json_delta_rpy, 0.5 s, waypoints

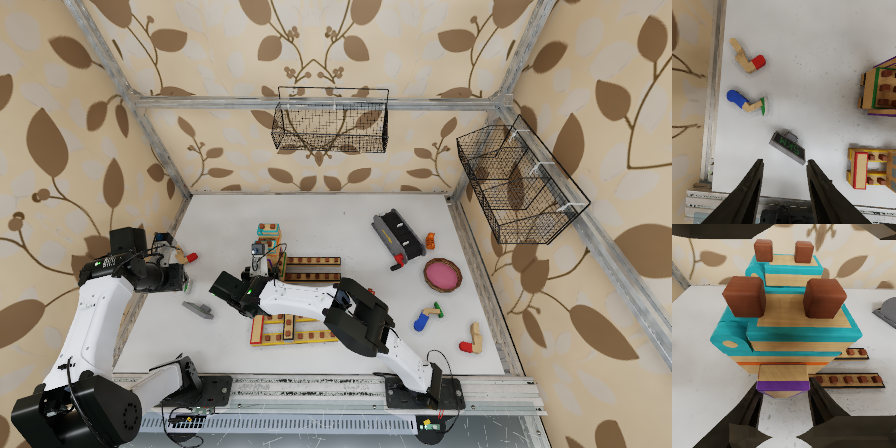R 309 132 134, 86 -1 -50, 0 -100 2, 47. L 242 365 181, 41 3 -91, 9 -100 0, 47. Camera -112 -76 867, 63 1 -78, 1 -100 0

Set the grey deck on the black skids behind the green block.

{"right": {"position": {"x": -76.1, "y": -22.7, "z": 55.9}, "rotation": {"roll": -3.6, "pitch": 4.2, "yaw": -0.2}, "grip": 0.51}}
